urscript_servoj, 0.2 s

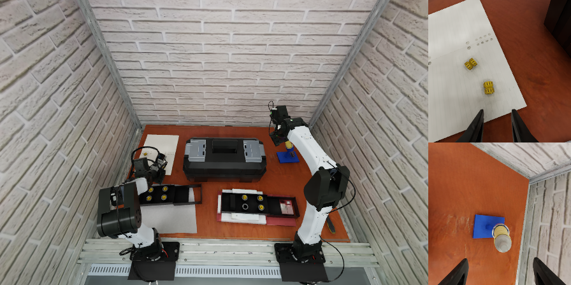R joints 12 111 109 -60 30 -14, 473 -291 222, 49 -40 -77, 17 -83 54, 67. L joints 15 90 35 7 20 30, 370 343 52, 70 -16 -70, -34 -93 -12, 30. Camera -118 60 895, 63 0 -78, 1 -100 1
servoj([0.2107, 1.9363, 1.9003, -1.0511, 0.5203, -0.2424]) # right
rq_move(73) # right
servoj([0.2562, 1.5684, 0.6184, 0.1197, 0.3418, 0.5282]) # left
rq_move(173) # left

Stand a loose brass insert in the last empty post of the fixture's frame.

rq_move(74) # right
servoj([0.2652, 1.6361, 0.6441, 0.2649, 0.3739, 0.4006]) # left
rq_move(172) # left
